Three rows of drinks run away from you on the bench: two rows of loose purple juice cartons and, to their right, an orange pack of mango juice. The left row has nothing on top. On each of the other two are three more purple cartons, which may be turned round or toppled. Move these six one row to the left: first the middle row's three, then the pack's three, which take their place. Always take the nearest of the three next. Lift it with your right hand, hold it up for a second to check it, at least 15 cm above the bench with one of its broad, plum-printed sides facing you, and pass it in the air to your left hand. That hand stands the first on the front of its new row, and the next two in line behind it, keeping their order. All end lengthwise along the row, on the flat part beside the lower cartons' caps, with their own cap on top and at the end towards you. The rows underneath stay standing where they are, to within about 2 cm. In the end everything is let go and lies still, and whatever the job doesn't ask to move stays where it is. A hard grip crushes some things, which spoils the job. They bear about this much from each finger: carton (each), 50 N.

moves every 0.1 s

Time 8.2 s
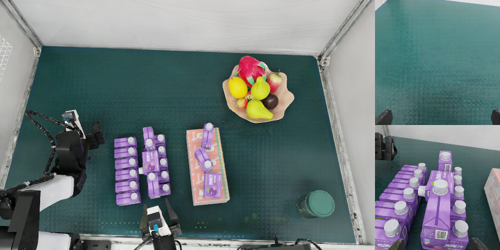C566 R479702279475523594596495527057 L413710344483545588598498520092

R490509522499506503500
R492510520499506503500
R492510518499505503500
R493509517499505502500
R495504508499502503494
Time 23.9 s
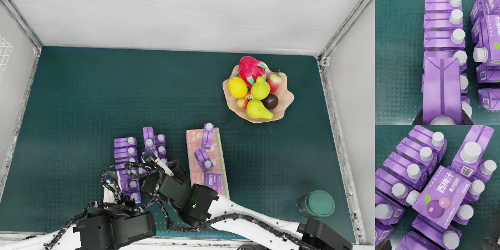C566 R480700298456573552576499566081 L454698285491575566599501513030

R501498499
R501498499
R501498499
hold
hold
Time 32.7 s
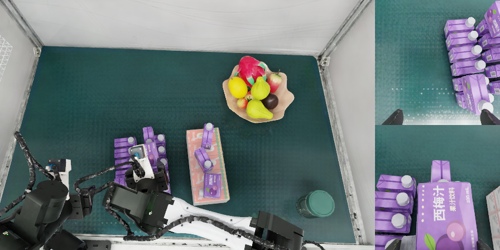C566 R474693305487557581597489522061 L432679287513577562599486497072

R501448509531489500500 L540479527513518479500
R498444508531489501500 L539478528513517479500
R496439507531489504500 L540477528514518480500
R497436507531490505500 L539475529515518480500
R500435507530491505500 L538474529516518480500
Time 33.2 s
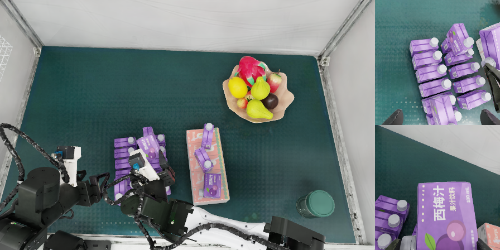C566 R475685309477531592591473532062 L442676296536567565593466483072

R502436508530491506500 L537471529516517479500
R503437507530490506500 L537469528517517479500
R505438509530490507500 L537467528518517479500
R504438508530487507500 L536465527519517479500
R504441508531485508500 L535463526519516478500
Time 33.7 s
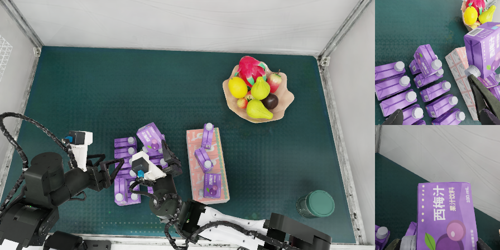C566 R479676314468505595586459531062 L453674306558550564580450467072

R504447508531484507500 L533461525519515478500
R500455502524486507500 L526464517516512483500
R499465501521487505500 L523465515516511484500
R498473500518488504500 L522465513515511485500
R499479502517489503500 L521471513513511486500
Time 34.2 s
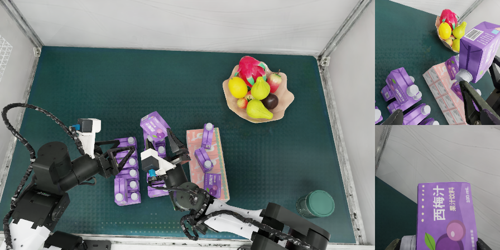C566 R482669320460486591583452529062 L461670313571534562567440456072

R501483503514492503500 L519475511511510487500
R500482499511492503500 L517476507511509489500
R499481496510493504500 L515476505511509490500
R498482496509493504500 L513477503510508491500
R498483495507494504500 L512481502508507493500
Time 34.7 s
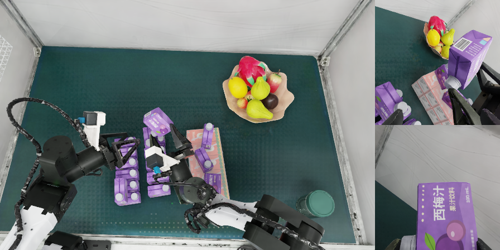C566 R484670323458481589581448527062 L464669318576525560559436451072

R497484494506494504500 L511485501507507494500
R497483493506494504500 L510487501506507495500
R497483493506494504500 L509488499506506496500
R497483493506495504500 L508486497506506496500
R497483493506495505500 L507484496506505496500
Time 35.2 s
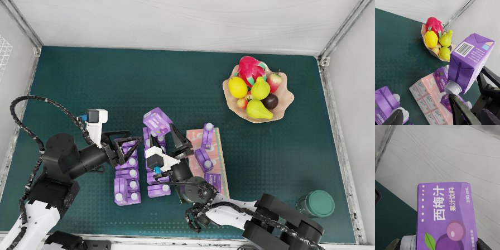C566 R484670323456480588581448528062 L466669319578523559557435450072

R498484494505496505500 L507485495506505497500
R498487495504497504500 L506486495506505497500
R499492497502498502500 L506486495505505497500
R500496498 L506488495505505498500
R500498499 L504490496504503498500
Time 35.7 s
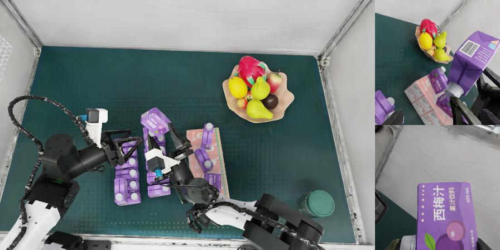C566 R483666322454475585581449529062 L467667319580520557554435447072

L502493498503502499500
R501498500 L501495499
L500498499
hold
hold
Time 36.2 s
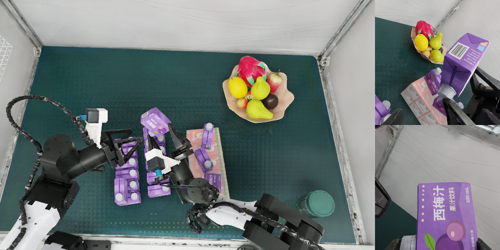C566 R483666322454475585581449529062 L467666318581518556552435444072

hold
hold
hold
hold
R500502501
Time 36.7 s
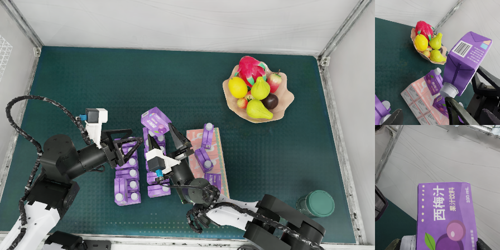C566 R483666321454475585581450529062 L467665318581518556552435444072

R500502501
hold
hold
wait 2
R500502500497500503506 L500501502
R500504500494499505500 L501500503
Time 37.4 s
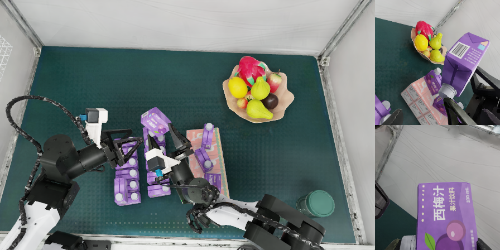C566 R483666322454476585581450530062 L467665318581518556552435444072

R499508500490498510500 L502500505
R500510499486497514500 L503499507
R500512499483497517500 L505499509499499500500
R500513498481496518500 L506495511
R499513496480495519500 L507491513
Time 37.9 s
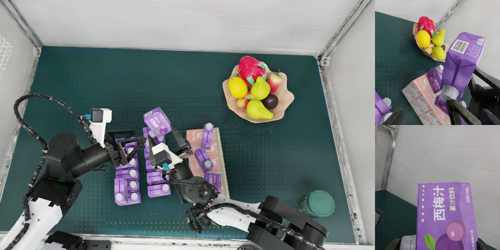C566 R483670322455482587587470539062 L469668319581521555553434447072

R498514495480495519500 L507487516502498499500
R497515495479495520500 L509486517503498499500
R497516495479495519500 L511487517503498499500
R498516495479495519500 L512490516503498499500
R498516494480495519500 L512491516503498499500
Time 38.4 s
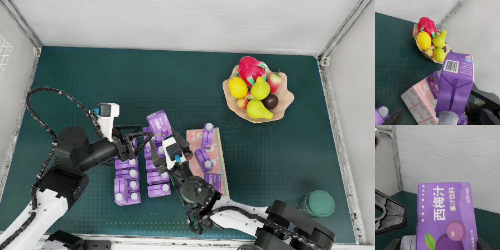C566 R483674321453491588588502547062 L473669323580522555554435447072

R497514494482496517500 L512492514503498498500
R496512494484496515500 L511491513503498498500
R496509494489496510500 L508489511503498498500
R497505494492497507500 L507489511503499498500
R497504495495497505500 L507489511503499498500
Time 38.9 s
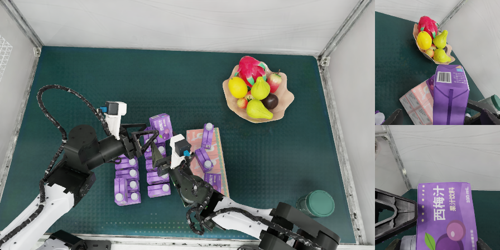C566 R483677320453497588585523547062 L477670325580522556555435447072

R496503495496497503500 L506490509503499498500
R496503496498498502500 L506491508503499498500
R497502496 L506490508503499498500
R497501496 L506492509503499498495
R497501496 L506492508502499498495
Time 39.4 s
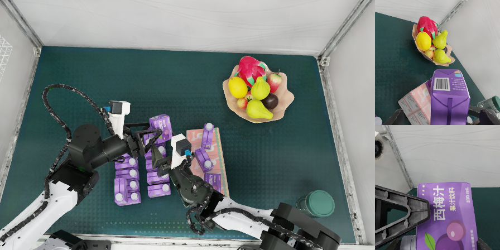C566 R483677320452497588584526547062 L478671325580522556555435447070

R497501496 L506492508502500498491
R498501497 L506491507502500498491
R499500499 L504490507502500498491
L503489507502499498491
L503488507503499498491
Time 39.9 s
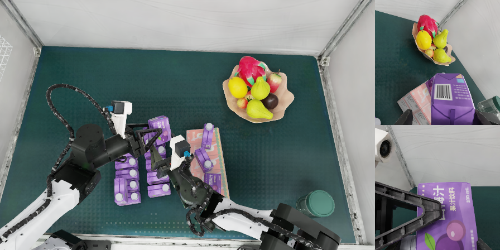C566 R482678319451498587584526548062 L480672326580522556555435448052

L503488506503499498491
L503489506503500498491
L502491505502500499491
L501494503501500499491
L500497501500500500491
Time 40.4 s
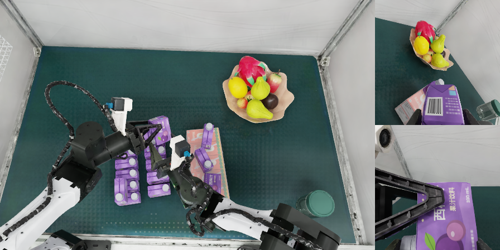C566 R482678319451498587584526548062 L480669327580520556554435446036

L499500500500500500491
L499501500500500500491
L500501500500500500491
L500501500500500500491
L500501500500500500491
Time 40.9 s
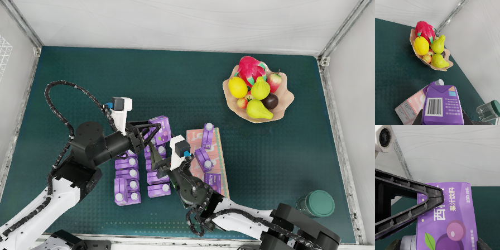C566 R482678319451498587584526548062 L480669328580520557554435446029

L500501500500500500506
hold
hold
hold
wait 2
R500500500500500500527
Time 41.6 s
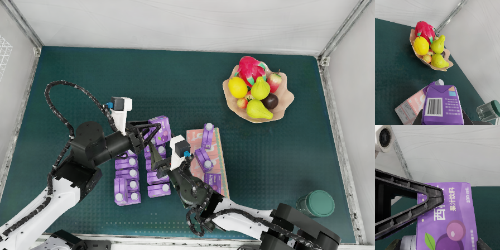C566 R482677319451497587584526548067 L480669328580520556554435446029

R499500500500500500527
R499502500500500499516
hold
L499502499
L499501499
R501501498 L494509495495500504500
R502501496 L489516492492499507500
R505502492 L479525486487498511500
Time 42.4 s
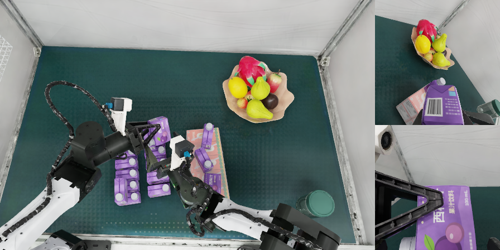C566 R482678318450498587584526548088 L479670327579523556555435448029

R508500489 L470530481484497515500
R510498491 L472527482486498514500
R513498489500503501500 L469524481486497514500
R516501486499504500500 L467520480486497515500
R515506488498504498500 L471511484490497512500
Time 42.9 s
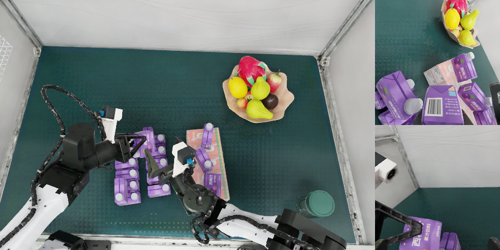C566 R483676313449495586582527550088 L468681322570546554569437464029

R512515489496506493500 L472507487490496514500
R509523491495507488500 L472508488488494516500
R504531493493508484500 L472510489486492518500
R502534497492508482500 L472511489484491519500
R499532501493509482500 L474514488483492520500
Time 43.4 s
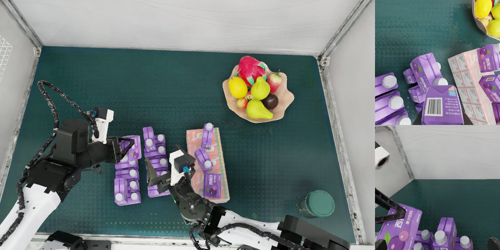C566 R483680309452503588586522546088 L459683320556565552582447478029

R496529504493509482500 L477516488481492521500
R494531504493509482500 L479517488480492521500
R495535504492509480500 L482516486480492521500
R496536504493509480495 L483515486480492521500
R496535504493509480495 L483514485479491521500
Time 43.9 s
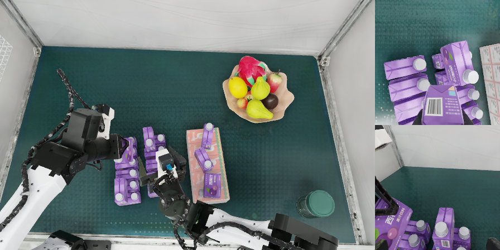C566 R478685310458515590591512540085 L454688320534584542594466494029

R496533504493509481491 L483514485479490520500
R496531503494509482491 L482513484479490520500
R497530505495508484491 L482512484479490520500
R498530506496508485491 L483511485480490520500
R502529508497507488491 L485514485482491518500
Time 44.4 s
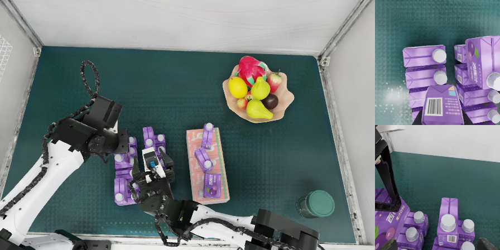C566 R473691312465523591593504535070 L453692320514595528599484505029

R505525508497507490491 L486516483484493515500
R508521507498506492491 L487516482486494513500
R509516507499506494494 L488510484489496510500
R509514507499506494500 L490506485492497508500
R509513506499506494500 L490505486494498506500
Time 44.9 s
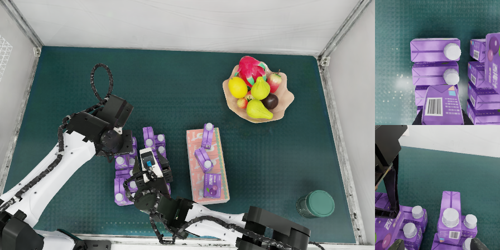C566 R471695312467526590594502534058 L451697319503598518599495511029

R508513506500505494500 L491507485495498506500
R509513506500505494500 L491510485495498505500
R509514507500505494500 L491512484494498505500
R509512507500505494500 L491509484494499505500
R510511507500505494500 L491506486495499505500
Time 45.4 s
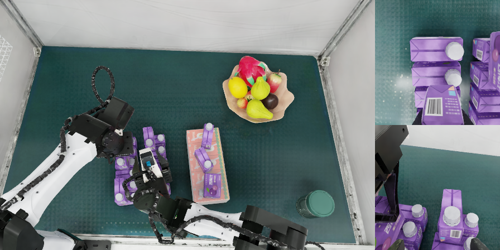C566 R471697313467527590594502534058 L451699318502598518599496512029

R510510507500505494500 L491505486495499505500
R510509507500505495500 L491505486495499505500
R510509507500505495500 L491504485495499505500
R510509506500505495500 L491504485495499505500
R509508505500505495500 L491503486495499504500
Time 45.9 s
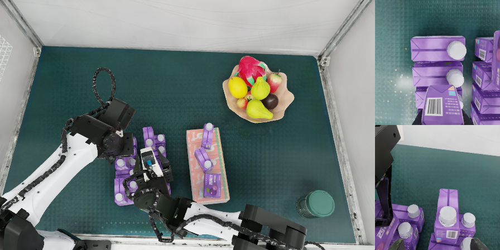C566 R472698314469527591595500532058 L451700318501598517599497512029

R506507503500504495500 L493501489496499503500
R504504501499502497500 L495499492497499502500
R502502501 L496498495
L498498498
L499498499
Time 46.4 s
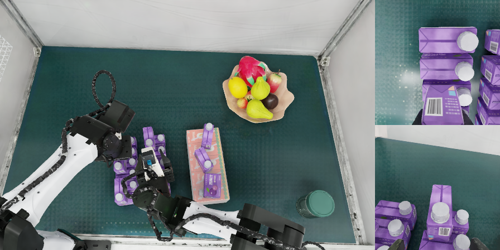C566 R474699314473529592595496530058 L449701315498599514599501512029

hold
R499498499
R499498499
R499498499
R499498499
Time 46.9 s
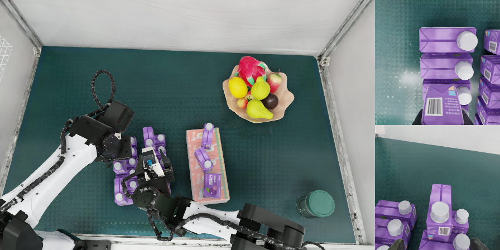C566 R474700314473529592596497529058 L449700315498599514599500512029

R499498499
R499498500
R499498500
R499498499
R499498500
hold
R499498499
R499498500
L501504501
L501509500
L500514498
L500517498
L500515499500499499500
L501512500
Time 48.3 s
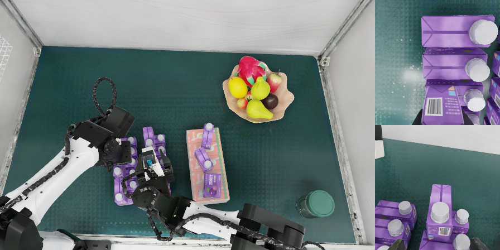C566 R474699314473529592596497529058 L448706312496599512599502513029

L502506502
L503503502
L503502503501500499520
L503502503500500499520
L502502502500500499513
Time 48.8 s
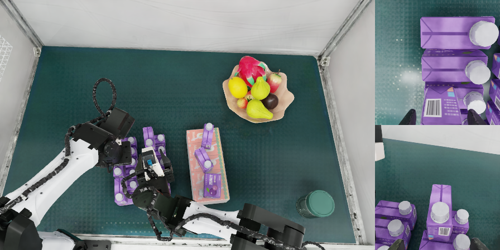C566 R474699314473529592596497529058 L448707313497599513599501513048

L502502501
L502502501
L501502500
R499501503501501500500 L500496498498500500500
R498503506501502500500 L498491495497500501500
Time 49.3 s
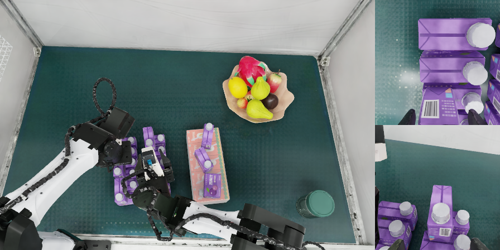C566 R474699314472528592596498529058 L448707313498599513599500513049

R497507512500503500500 L496477495499501501500
R497514518500505499500 L493464496501502502500
R498523521499505497500 L486456495506504502500
R499530521499505496500 L479453491509507502500
R501529516499504495500 L475460490509507503500
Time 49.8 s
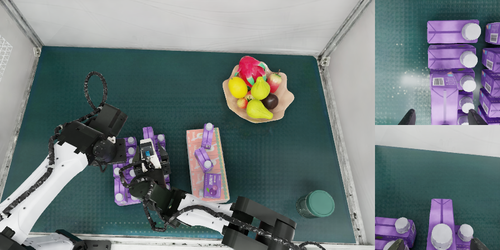C566 R472699321476527593597500525058 L446695312500598519599498511049

R500525514499504496500 L473463491510507503500
R499522512499503497500 L474466492510507504500
R499521511499503497500 L477470494509505503500
R501522510499503496500 L481475495508504503500
R502521507499503496494 L487484498505503503500
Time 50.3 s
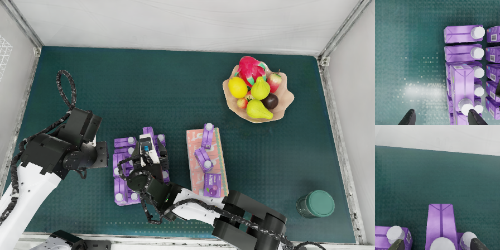C566 R471702325479527594597500522056 L438684309501596529600497507049

R502520504499502496494 L492490500503503503500
R503518502499502496488 L495493502502503503500
R503518502499502496488 L495493502502502503500
R503518502499502496488 L495493502502502503500
R504518502499502496488 L495493502502501503500
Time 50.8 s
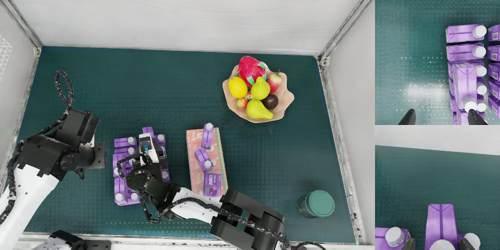C566 R471703326479527594598500522036 L437684308500595530600498505049

R504516501499501496488 L496493503502501502500
R503510500499501497488 L498494502
R502508499499500498488 L499497501
R502507499499500498488
R502507499499500498488
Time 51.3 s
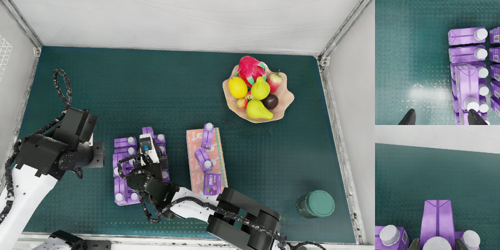C566 R471705326480527594598499521029 L436682309499595531600500504049

R502506499499500498494
R502506499499500498494
R503500497499500497494 L502499500500498499523
R504495494498500496504 L504498501499497498523
R502483491497493497500 L507496502499495497512
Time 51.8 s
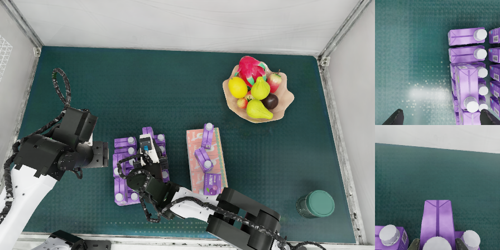C566 R471705326480527594598499521029 L436681309499595532600499505071

R501472488495485498500 L509496502499494496500
R502467487494478501500 L513497503497492494500
R500464488494473504500 L516498503496491493500
R499463491494471507500 L521496504495490492500
R498460492494470509500 L523495504495489491500
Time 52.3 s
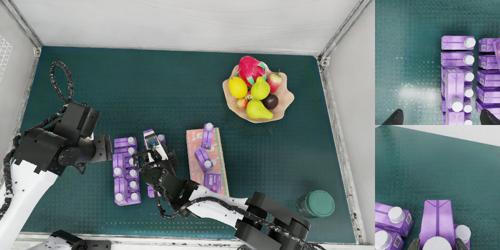C566 R474702323464538585592498540029 L439677311501595532599495513071

R499458491495469510500 L525494504495488490500
R498457489496469510500 L525494504494487489500
R496457486496468511500 L525494503494487489500
R496457484496467511500 L525494503494487489500
R497457483496467511500 L526495503494487490500
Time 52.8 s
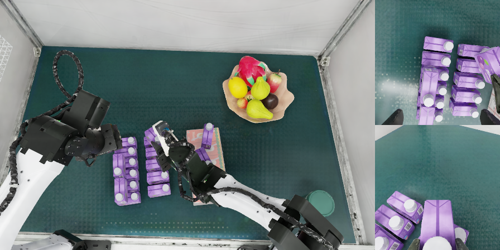C566 R479696324436546562574512567029 L448671314507595531595483528071

R499455483497467511500 L526495503494487490500
R498452482498467512500 L526495504493487490500
R497446483499467513500 L525495504493487490500
R496439484500467515500 L525495504493487489500
R497436484500467516500 L526495503493488490500
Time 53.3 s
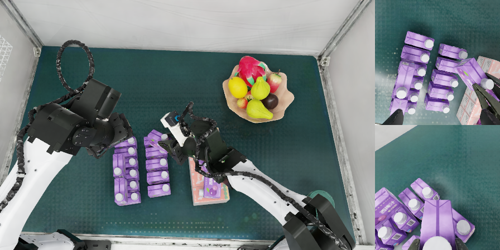C566 R483692323419548535551526582029 L456666317513594531587474541071

R499439484500468515500 L526495502493488490500
R501444483500468514500 L526496503494489490500
R501452484500471512500 L523498502494490491500
R501462485500475510500 L520500502494492493500
R501469485500479508500 L517502501494493494500
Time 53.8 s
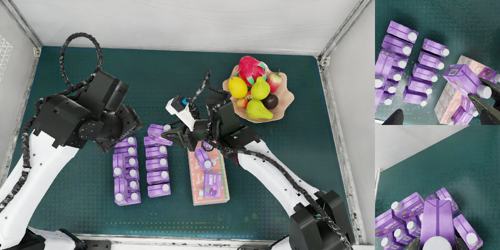C566 R485679324409540511525534591029 L462661319519593531579467551071

R500471487501483507500 L515504501494495495500
R499471491503487507500 L513505500494496496500
R499471494504489508500 L513504500495497497500
R499473494504491508500 L512505499495498497500
R498474493504492507500 L512505499496498497500
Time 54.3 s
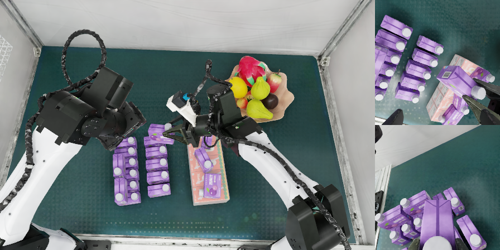C566 R486678324408538503518536592029 L465660320520593531576465555071

R497475492504493507500 L512505500496498497500
R497475492504494507500 L512506501496499498500
R497475493504494507500 L511507500496500498500
R497475493504494507500 L509508499496500499500
R497477494504495506500 L508508499496500499500
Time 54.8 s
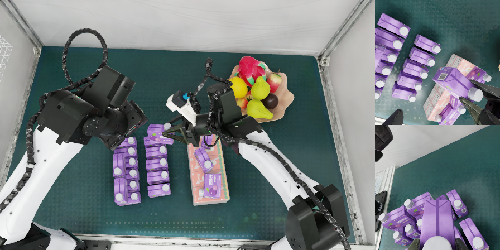C566 R485675323407536500514536592029 L466659320521593531575464556071

R498482495504496505500 L508508499496500499500
R500487496503498503500 L507508499496500499500
R500490497503499502500 L506507499496500499500
R501491499503500502500 L504504499
R501492499 L502502499
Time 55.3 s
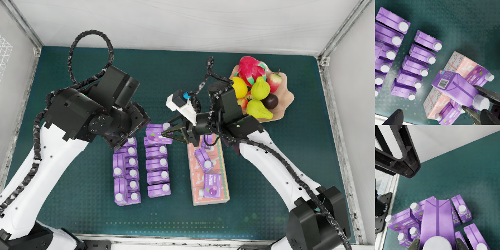C566 R485672322406533498510534594029 L467661320521594528575466557071

R500496500
hold
R500504501
R501505501
R501505500
R501505500
R501505500
R501505500
R501504500
R501504500
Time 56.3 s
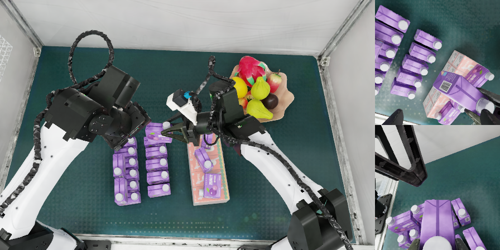C566 R485671322405532499509532594029 L468661320522594527574466557071

R500504500
R500503501
R500502501
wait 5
R500502504502504498506 L501501501
R500503506505507497500 L501502502500499499500
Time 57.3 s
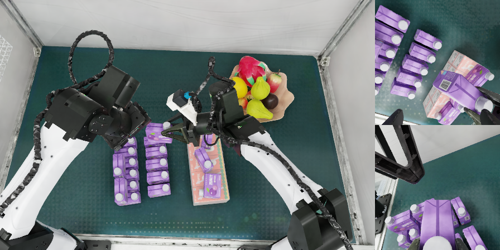C566 R485672323406533500511532594029 L468661320522594527574466557071

R500504507510512495500 L503504504499498499500
R500502506515515494500 L504506506
R500496504519518493500 L506509509498497499500
R498492503522519493500 L507511511497497499500
R499492504523520493500 L509513514497496498500
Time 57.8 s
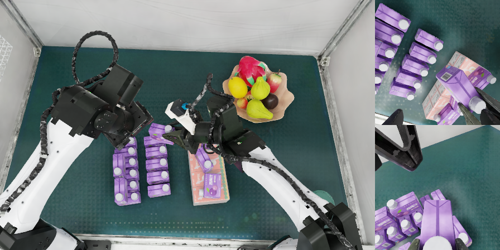C566 R486676322412542521531517594029 L469664321520595525573468560071

R500494506523521493500 L509513515497495498500
R501494508523522493500 L510515517497494497500
R502492509523523493500 L511516518497494497500
R502489509524523494500 L512518518498494497500
R503486509525522495500 L513519516498495497500
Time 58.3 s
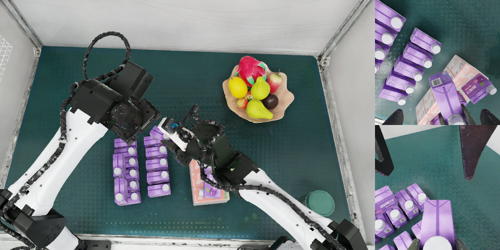C566 R486680320426547548550493586029 L472670326520596521570471566071

R502486507524520495500 L513518513499496497500
R502485506522518496500 L512519509499497498500
R502482507518513499500 L510517505
R501482505514510501500 L509518501
R500481504512507502500 L509518500
